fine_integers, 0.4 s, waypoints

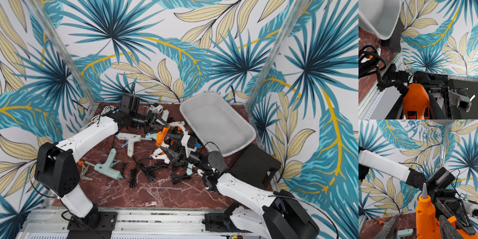R 226 -19 329, 35 88 32, 92 -39 6, 53. L 325 -11 284, -18 -97 -18, -1 -18 98, 28. Camera -65 -66 832, 62 -1 -78, 1 -100 1
22608,-1943,32943,-11736,-8495,-17119,5299,32469,-1123,28367,17519,-1417,-1497,2826

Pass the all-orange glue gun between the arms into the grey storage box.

24231,81,33087,-12054,-8422,-17339,5330,32472,-1123,28364,17503,-1434,-1504,0
